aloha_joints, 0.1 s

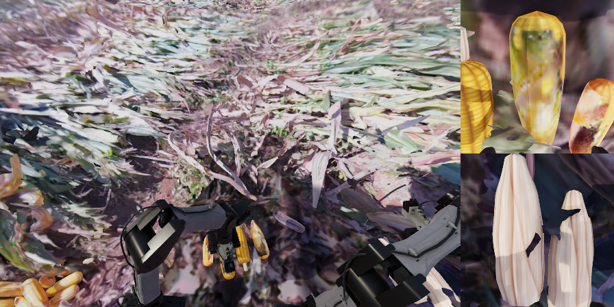R joints -61 90 97 -84 5 -63, 142 -529 407, 3 -23 -97, 2 -97 23, 68. L joints -46 105 63 -51 4 116, 201 31 185, -8 0 -100, -30 95 3, 63. Camera -113 -19 1023, 70 5 -71, 6 -100 -1
[-0.809, 1.828, 1.106, -0.890, 0.066, 2.028, 0.69, -1.063, 1.570, 1.696, -1.463, 0.094, -1.094, 0.74]

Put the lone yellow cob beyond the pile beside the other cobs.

[-0.712, 1.680, 1.054, -0.998, 0.079, 1.946, 0.69, -1.063, 1.570, 1.696, -1.463, 0.094, -1.094, 0.73]
